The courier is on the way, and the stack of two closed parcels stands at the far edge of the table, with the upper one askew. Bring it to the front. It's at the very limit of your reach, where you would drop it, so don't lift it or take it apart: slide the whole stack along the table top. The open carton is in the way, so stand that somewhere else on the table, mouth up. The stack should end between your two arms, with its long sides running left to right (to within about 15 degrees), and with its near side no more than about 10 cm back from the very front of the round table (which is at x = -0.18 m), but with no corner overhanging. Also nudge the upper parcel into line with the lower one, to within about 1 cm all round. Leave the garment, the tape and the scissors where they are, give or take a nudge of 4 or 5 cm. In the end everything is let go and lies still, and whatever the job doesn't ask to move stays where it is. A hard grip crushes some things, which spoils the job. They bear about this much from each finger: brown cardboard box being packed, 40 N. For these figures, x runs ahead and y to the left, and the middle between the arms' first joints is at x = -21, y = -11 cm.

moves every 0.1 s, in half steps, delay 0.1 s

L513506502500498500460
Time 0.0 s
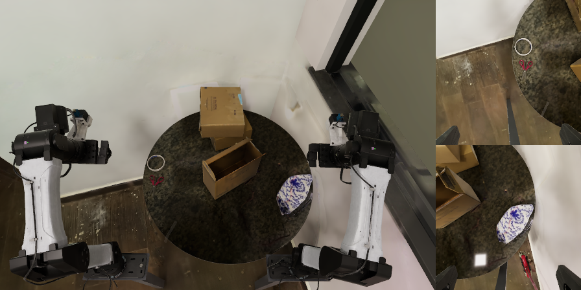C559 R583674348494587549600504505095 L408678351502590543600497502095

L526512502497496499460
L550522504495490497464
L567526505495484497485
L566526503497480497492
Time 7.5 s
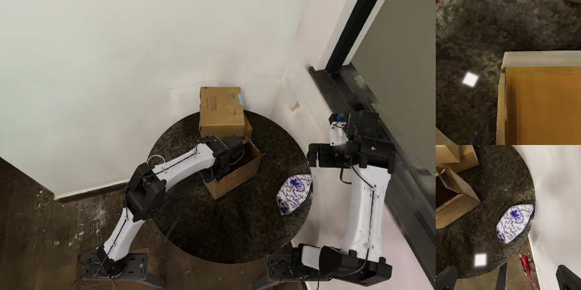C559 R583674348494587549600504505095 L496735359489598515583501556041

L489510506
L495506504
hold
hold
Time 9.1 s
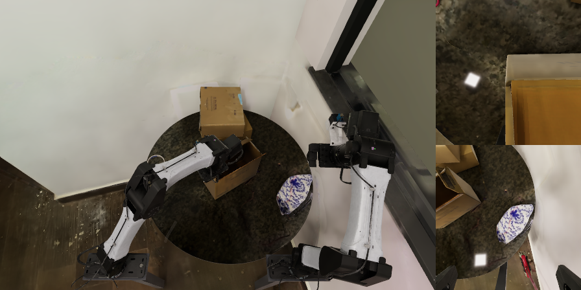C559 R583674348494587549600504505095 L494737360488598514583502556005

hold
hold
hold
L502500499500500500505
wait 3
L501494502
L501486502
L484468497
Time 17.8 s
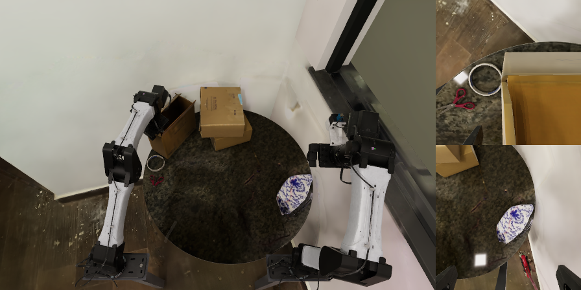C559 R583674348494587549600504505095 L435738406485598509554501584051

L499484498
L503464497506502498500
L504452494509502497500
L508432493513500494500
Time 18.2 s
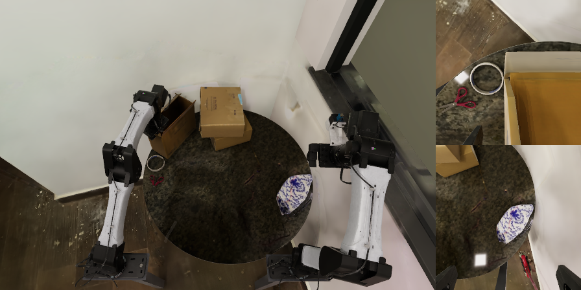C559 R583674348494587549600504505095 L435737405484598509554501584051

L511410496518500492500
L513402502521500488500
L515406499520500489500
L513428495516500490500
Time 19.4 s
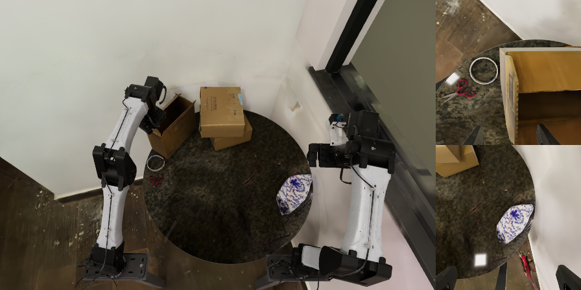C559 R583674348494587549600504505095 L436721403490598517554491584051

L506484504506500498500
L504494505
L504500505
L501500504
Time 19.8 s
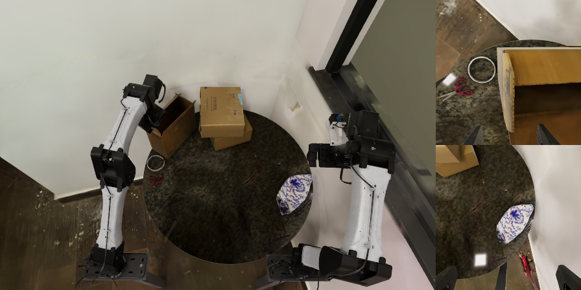C559 R583674348494587549600504505095 L437719403491598520554488583051

L501500504
L501500504
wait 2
L500504500
L500506500
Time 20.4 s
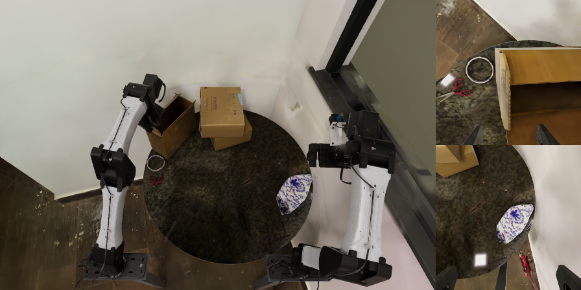C559 R583674348494587549600504505095 L437718404491597521554487583051

L500506500
L499508498
L499512496
L499514496
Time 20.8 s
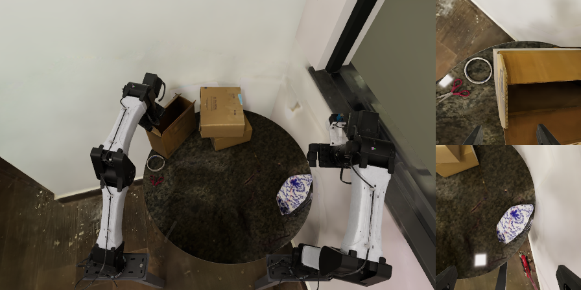C559 R583674348494587549600504505095 L437717405491597522554486583051

L499514496
L499514496
L499512496
L499512496
L499510496
L499510498
L500504500
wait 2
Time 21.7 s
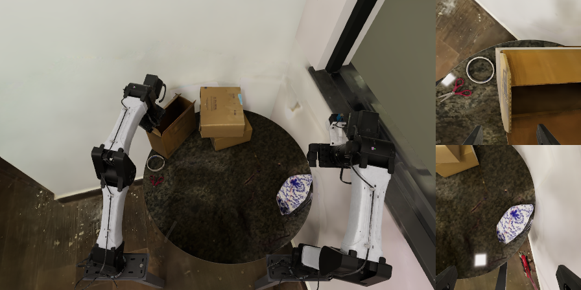C559 R583674348494587549600504505095 L437719404491598520554488583051

L500496500
L500496500
R498504507501500502495 L502492499503502503495
R496510512500502506495 L506488498504506507495
R488522532500504513490 L513476494507516515490
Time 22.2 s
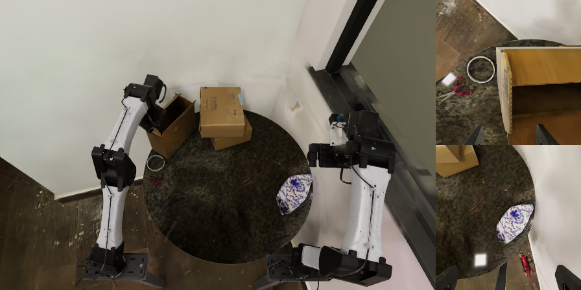C559 R583674348494587549600504505092 L437720404491598519554489583049

R482534546500504519490 L516460492512526523490
R476542561500506525490 L519446494517534530490
R470544567501506529490 L520430495522538533490
R467540570504506530490 L515422499526538533490
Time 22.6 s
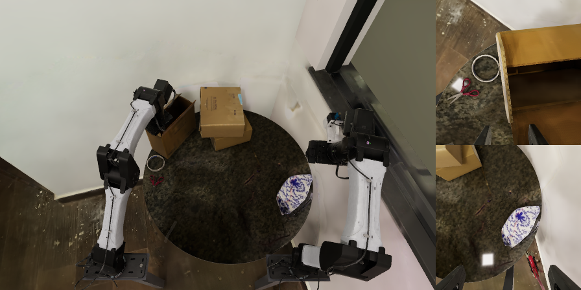C559 R581680353489587547599511502078 L442721401484597519565496576034

R466540573507506532490 L513426500527538535490
R466538573507508532490 L510434503527538535490
R464538574507508532490 L513440506527540535490
R464536575507506532490 L514444510527540535490
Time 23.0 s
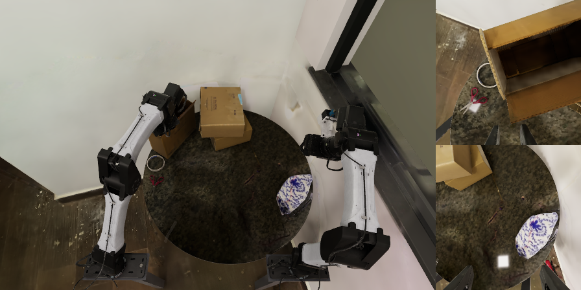C559 R578687363479585548597525498063 L446716399474592528579503561019

R464538574507506532490 L515444512528540533491
R464538574505506532490 L515446514530540532493
R463538572505506534490 L516448516532540531495
R464538574505506534490 L517450518532542531495
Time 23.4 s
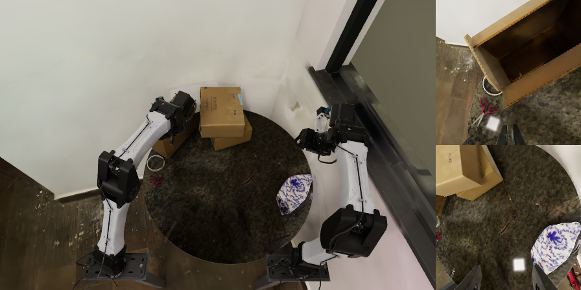C559 R574693373470581550592538494048 L450715397467586538589515543004

R463538572505506534490 L520450521533542529500
R461538572505506532490 L521454525533542529500
R461538570507506532490 L524456526532542527500
R461538570507506532490 L524460528534542526500
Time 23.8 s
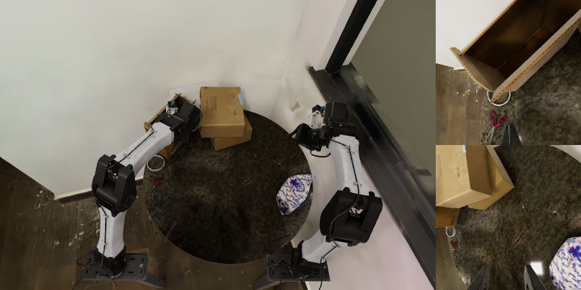C559 R570700383461576552586551490033 L454716396465579551594526523000

R462538570505506532490 L526460527534542524505
R463536572505506532490 L525462531536542524500
R461536572505504534490 L529460535535542522500
R461534570507504533490 L529462537537544521500
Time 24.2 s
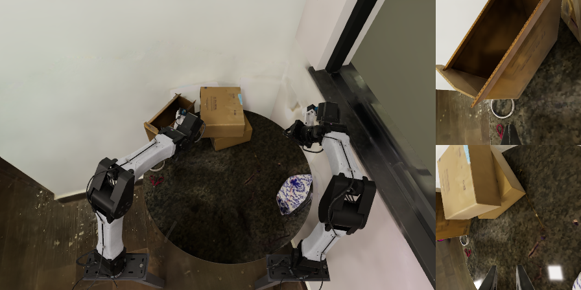C559 R566707393453570554578562487018 L458720396468571562592538504000

R461534570507504533492 L531464536537544521500
R461532570507506532494 L532464538536546519500
R460534569505504532495 L533462542537546517500
R458534569505504532495 L536462543537546515500
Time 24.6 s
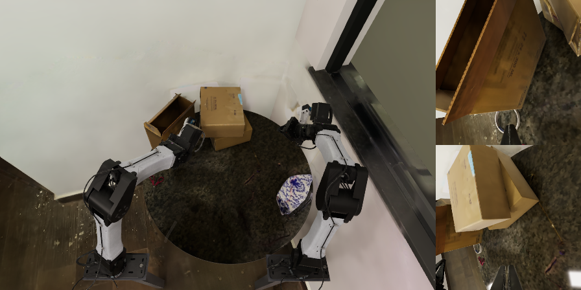C559 R562714402446562556567572485003 L461726398475564573585550486000

R459530571507504532500 L538462544536548513500
R460522575508506531500 L539464548535550511500
R461516579511506532500 L539470548534550512500
R461514579513504532505 L538480550532550512500
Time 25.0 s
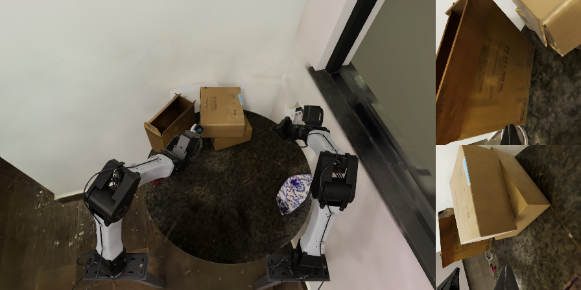C559 R557723411440556558556580481000 L466729400487556582574560470000

R461516577511504532500 L533494552530550513500
R460516575510504530500 L528506552529550516500
R457516574510504530500 L529506549526552514500
R455516572510504530500 L530498551528554514500
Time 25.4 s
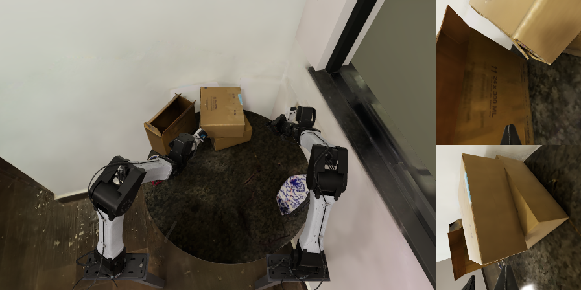C559 R553729421436546561544588479000 L470734405502551586560568458000

R456518570510504530500 L531492553530554513500
R457518567510504528500 L531490553529554511500
R460514562509504527500 L530488551527550510500
R466506550509502520500 L531474547525542506500
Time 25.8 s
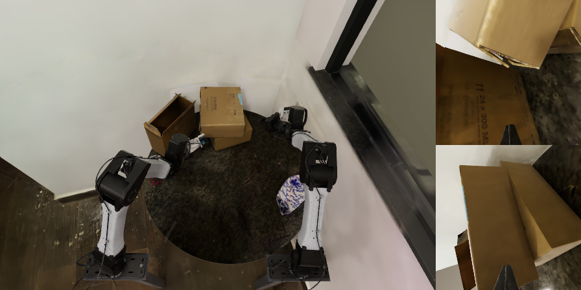C559 R548735431433537564531593479000 L473742410518549585543574448000

R470500542508500518500 L531460547527538504500
R474498534508500516500 L527456543526532502500
R477500531509500514500 L522460541523528500500
R479506524506500511500 L514466535521524499500
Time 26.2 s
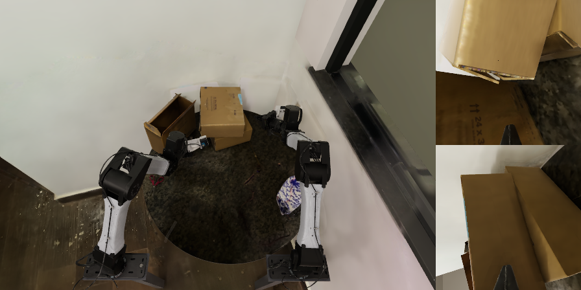C559 R545737437431531566523595480000 L476744414529547583531578445000

R479506520505498509500 L513468532519522500500
R480504517504498507500 L510466530518518498500
R482504517506498506500 L512466530518516498500
R480506517506498506500 L510466530518516498500
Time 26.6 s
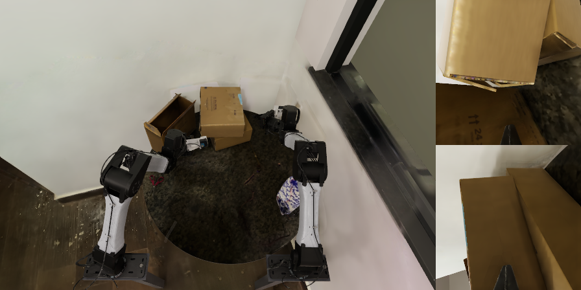C559 R543738439431528567519596480000 L477745416535546581524579444000

R480508517506498506500 L510468528518514498500
R483508512504498505500 L505468528516512497500
R488504508506498504500 L504466524515508495500
R489500506505498503500 L505462521515506495500
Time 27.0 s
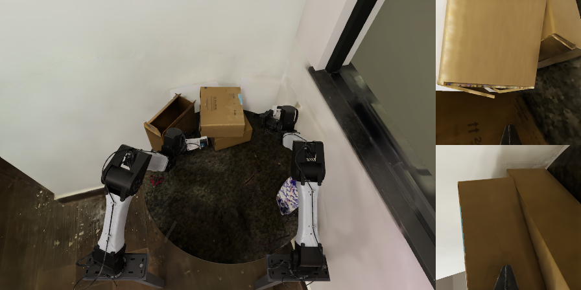C559 R542739441431526567517596480000 L478745417539546580521580444000

R491498505507498502500 L503464520515504495500
R491502505 L503464520515504495500
R491502505 L503464520515504495500
R491502503 L502468518513504494500
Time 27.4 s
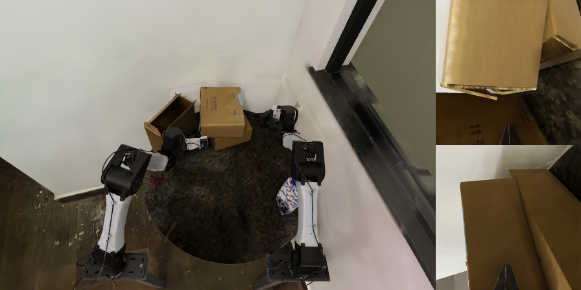C559 R542739441431525568516597481000 L478744417540545580520581445000

R492500501 L502476512509502495500
R496498499 L502488506
L503496501
hold
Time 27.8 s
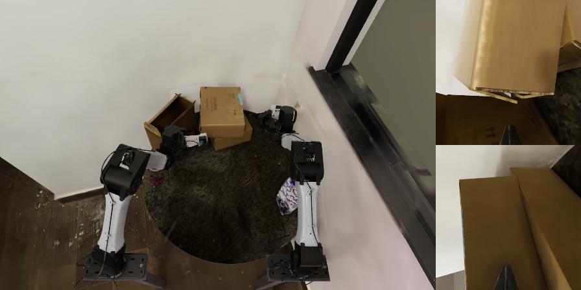C559 R540739441430524567516597482000 L479740419542540582522583449000

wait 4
R497502503 L503500503503498503500
R494502506496500501500 L505498509508498504500
R484502514 L512490521518498509500
R474504517492498503500 L514482535527498512500
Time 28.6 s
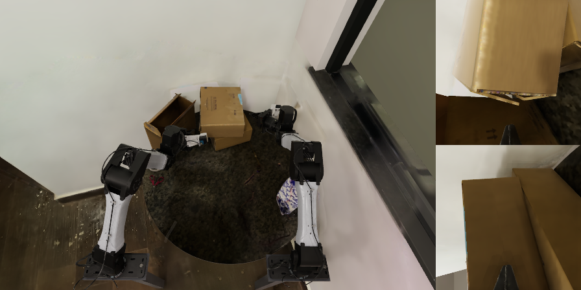C559 R540739442430522567515597484000 L479741420542538582521584450000

R467508520489496504500 L515474545534500512500
R462514519486496503500 L519468549536502513500
R465516510486498503500 L520474535527500510500
R468518498485500501500 L521478518517500507500
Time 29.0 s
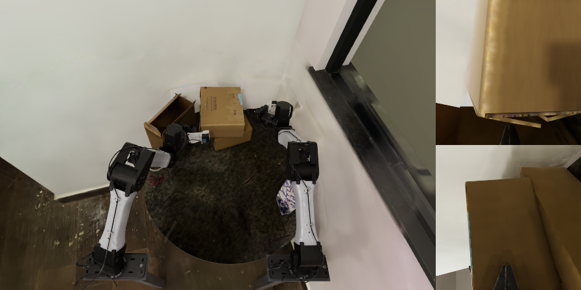C559 R535737447428521566514598484000 L481739427541529586516591462000

R475518494490502501500 L525486504510498503500
R478514499492502501500 L527492499505498503500
R493512511497504503500 L532496495
R500512519501502504500 L535500492501494504500
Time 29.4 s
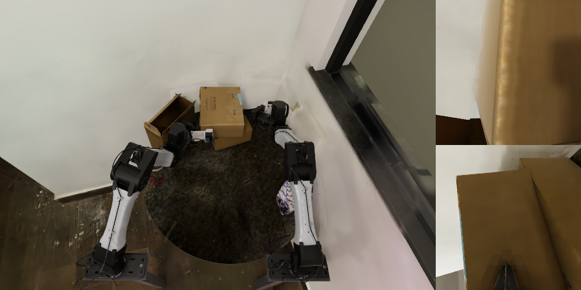C559 R532738447427522565513597481000 L485736429541525587515593466000

R506510523504502507500 L539500491501494504500
R511508526505502509500 L549500488499494503500
R513504525505500509500 L554502484
R513500525508498510500 L554504484496496501500
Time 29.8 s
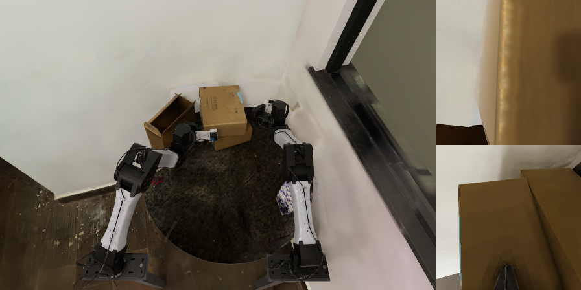C559 R533739451428518567510598484000 L489736429538524589514594468000

R510500522508498510500 L550504485
R509500520508496510500 L547506488496494501500
R505498513505496509500 L537506490
R501498508503496508500 L528508490
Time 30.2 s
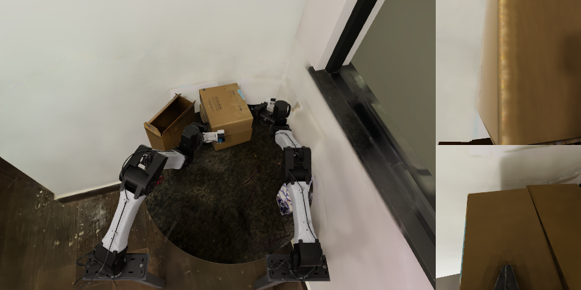C559 R536740456428512568506599489000 L495735427537524590514594469000

L518508492
R495498497 L513508494
R496500495 L511508494
R496500495 L510506492
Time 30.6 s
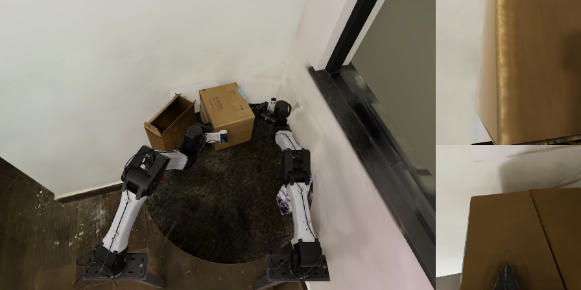C559 R537740457428509568504599490000 L497736427535525590514594469000

R496500495 L510506492
R495500497 L510506492
R497500499 L508504493
R502500499 L504504492
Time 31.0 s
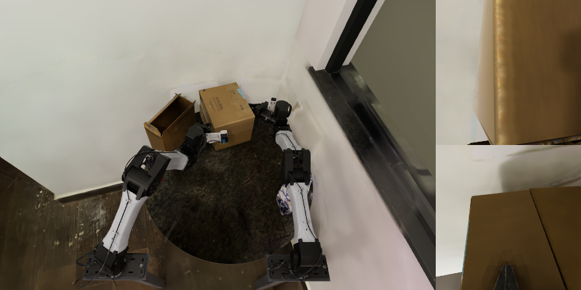C559 R537739457427509568503599490000 L497736427534526590514594468000

R504500501 L497502492
R510502503 L491500492
R516502503 L486500490
R520504504 L481500487
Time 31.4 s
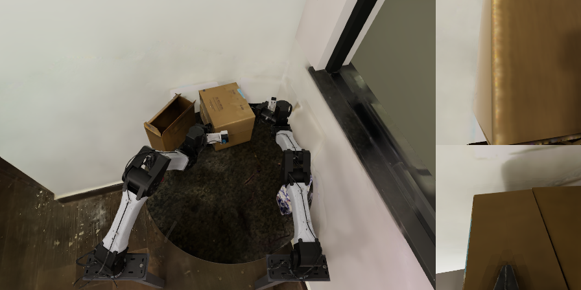C559 R537739457426508566503600491000 L498737426535526590514593467000

R520506504 L480496492
R522506503 L477484495
R526508502 L475474500507500496500
R528508501497506497500 L472472499507498496500
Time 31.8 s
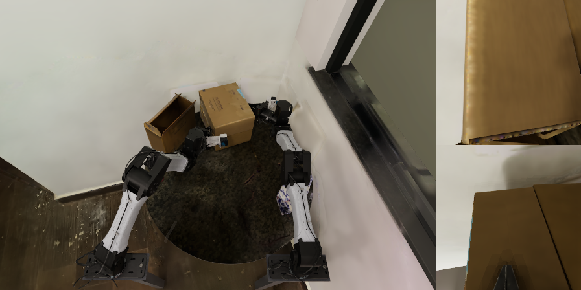C559 R537738456424507565502600491000 L497740424536529589512593464000

R527508504497506497500 L477468501507498496500
R525502506499508496500 L480460505509498495500
R523488511503508497500 L482458508509498495500
R523488511503508497500 L482458508509498497500
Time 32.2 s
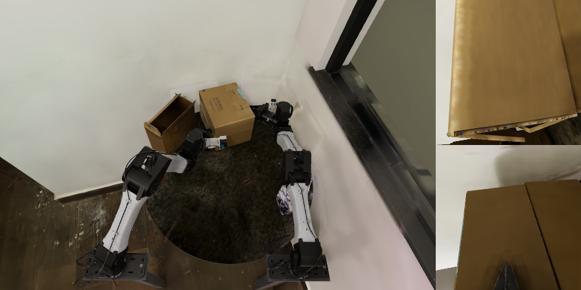C559 R537741455423509564502599489000 L497742423536530588512592464000

R523488511503508497500 L481460506509498497500
R520488510501508497500 L481458506509498497500
R516490509501508497500 L482460508508498497500
R509490508 L487462511508498497500
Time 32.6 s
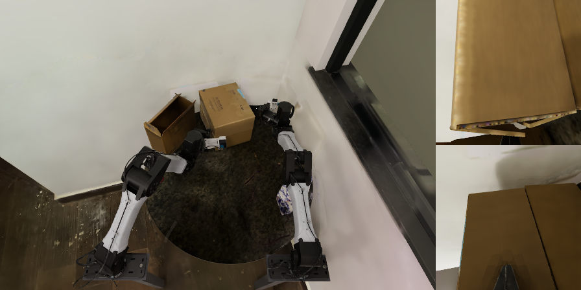C559 R539741456424509565503599489000 L496741423536529588513593464000

R502484506 L494472506506498498500
R499480504 L500492500
R499480503 L501508497
R498482501 L501512497
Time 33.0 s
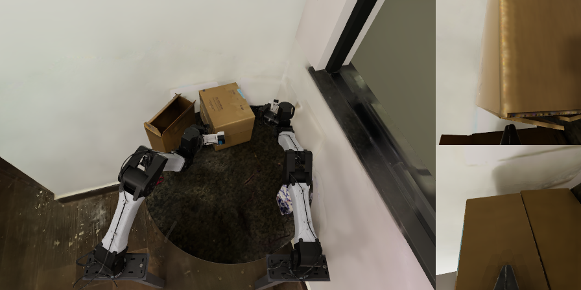C559 R540742456426510567503599489000 L495735424536525590515594468000

R497488499 L501512497
R497498499 L501512497
R497504499 L501512497
R497504499 L499512498
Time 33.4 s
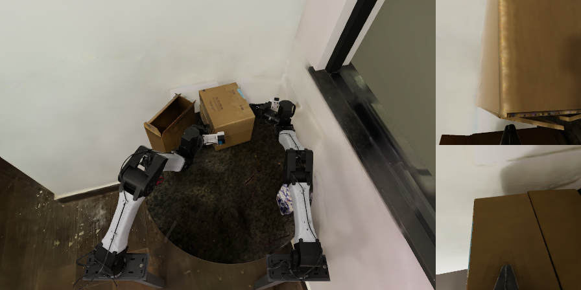C559 R540739456426509567503599490000 L495735424536525590515594468000

R497504499 L499510498
R497504499 L499510498
R498504501 L499510498
R500504500 L497510499
R500504500 L497510499
L497508499
R500504500 L499508498
L499506498
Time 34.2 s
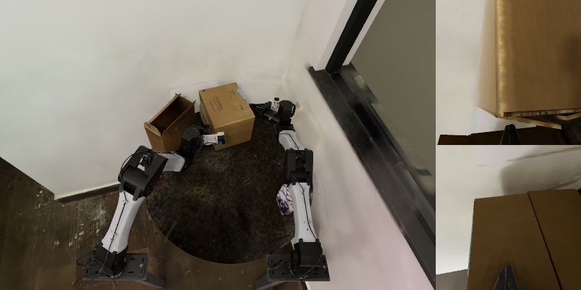C559 R540739456426509567503599490000 L494736424536526590514594468000

R500504500 L500504500
hold
hold
R500504500
R500506500
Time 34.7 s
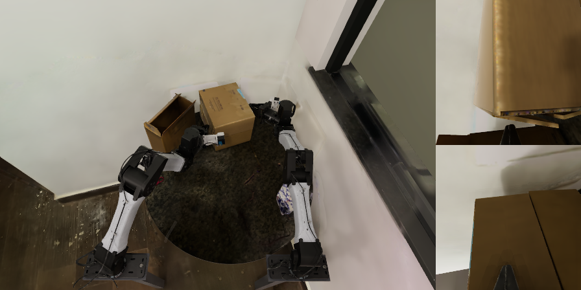C559 R541739457426509567503599490000 L494736424536526590514593467000

R500506500
R500508500
R499510498
R499512498
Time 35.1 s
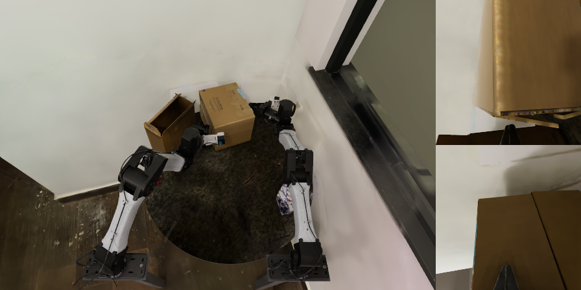C559 R541738457426509567503600491000 L494736424536526590514593467000

R499514498
R499514498
R501520496496498499500 L498510501501504502500
R503524495495498497500 L494518500499506504500
R503536490490496497500 L487540500499514511500
R504546488487496494500 L481560500501522515500
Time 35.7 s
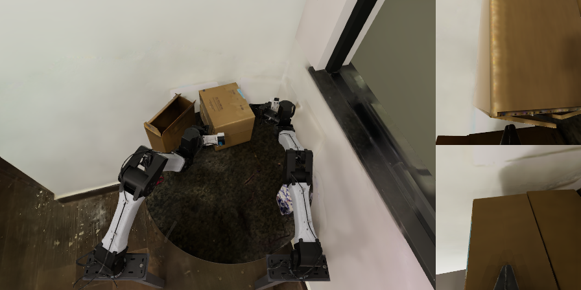C559 R540740457426510567504599490000 L495737424537526589513594467000

R507558483483494493500 L473576503500528519500
R508566480480492492500 L475582500501532523500
R507568478480492492500 L487578500504538524500
R507568477478492493500 L501570504506542523500
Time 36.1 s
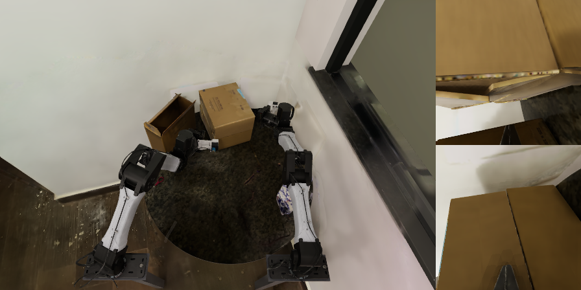C559 R541748455425516564507598483000 L489750424543533584500593463000

R504568473478492491500 L519562513508546523500
R501564472480492492500 L527552518508546523500
R500546477485492494500 L525534513506536517500
R497540478486492496500 L530534507501530516500
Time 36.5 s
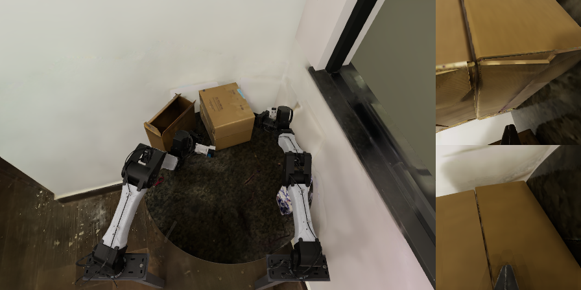C559 R541757452425525561511596474000 L491761426553537576483593467000

R494534481488494496500 L531532504501526515500
R494530481488494496500 L530532509498524513500
R485522482490494497500 L529528505497518510500
R482514483493496498500 L528522501496514506500
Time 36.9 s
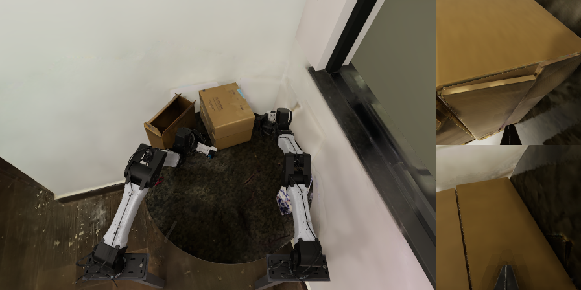C559 R541762450424530558514594470000 L495764429559539571474592471000

R482510485 L525514498497510503500
R480506486 L523510499496506501500
R475482496 L525508498498506501500
R473462503508498499500 L529508499497506499500
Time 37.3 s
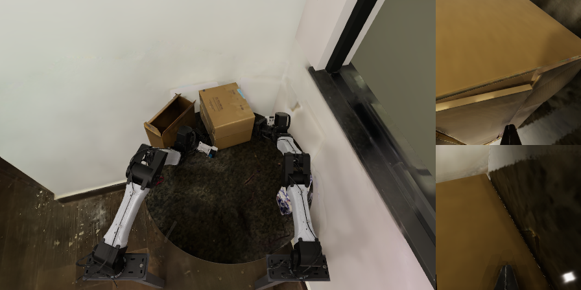C559 R540768447424533556514592464000 L496766430559541569471591471000

R476456504509498501500 L523508499
R473452503507496502500 L518508498
R468444505507494502500 L522506497
R468444505505494503500 L522504497
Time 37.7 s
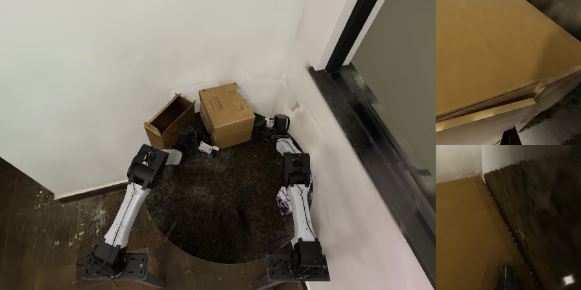C559 R540771447425534558515592465000 L497766430559542569471591470000

R468442505505494503500 L521502495
R467442503505494503500 L521500495
R467442503505494503500 L521500495
R469442502505494503500 L521500495
